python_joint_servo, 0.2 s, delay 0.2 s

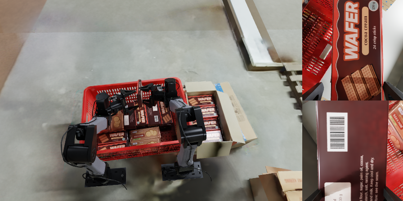R joints 5 105 55 15 -63 86, 403 -14 455, 31 92 -25, -52 -5 -85, 77. L joints -5 96 39 39 58 -105, 371 23 465, 42 -89 -19, 53 7 84, 92. Camera -86 -44 1294, 47 -2 -88, -7 -100 -1
right.servo_j([0.079, 1.827, 0.964, 0.263, -1.095, 1.501])
right.gripper.move(0.077)
left.servo_j([-0.095, 1.678, 0.681, 0.673, 1.006, -1.828])
left.gripper.move(0.092)

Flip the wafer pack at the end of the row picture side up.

right.servo_j([0.079, 1.826, 0.960, 0.255, -1.091, 1.499])
right.gripper.move(0.071)
left.servo_j([-0.145, 1.674, 0.708, 0.663, 1.010, -1.828])
